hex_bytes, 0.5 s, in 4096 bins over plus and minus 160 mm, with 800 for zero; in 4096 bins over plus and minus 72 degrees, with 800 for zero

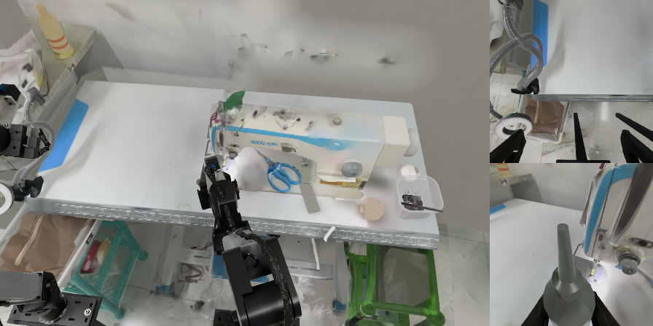R -89 832 531, -29 29 91, 95 -2 31, 39. L -489 653 495, 5 87 49, 100 -1 -10, 93. Camera 931, 0 83 56, 100 0 0

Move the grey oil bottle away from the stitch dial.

8143B89DC8CD8047BDB8A800800800800800800000
